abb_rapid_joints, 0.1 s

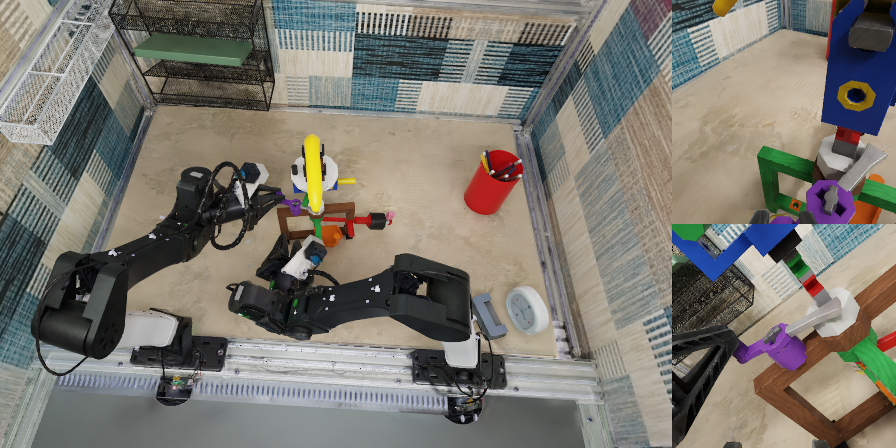R joints 84 111 65 2 79 83, 209 78 160, 99 2 -15, -8 -78 -62, 31. L joints -13 73 29 25 44 16, 313 115 181, 51 -82 -25, -85 -52 -1, 13. Camera -184 -28 946, 49 1 -87, 6 -100 2
T_ROB_R: MoveAbsJ [83.6,111.0,64.9,2.0,79.2,82.9], vmax, fine, tool0;
T_ROB_R: g_MoveTo 30.6;
T_ROB_L: MoveAbsJ [-13.2,73.3,29.1,24.6,43.6,15.6], vmax, fine, tool0;
T_ROB_L: g_MoveTo 13.1;

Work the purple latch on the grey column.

T_ROB_R: g_MoveTo 30.4;
T_ROB_L: MoveAbsJ [-11.9,75.8,32.2,21.1,47.6,19.3], vmax, fine, tool0;
T_ROB_L: g_MoveTo 0.0;
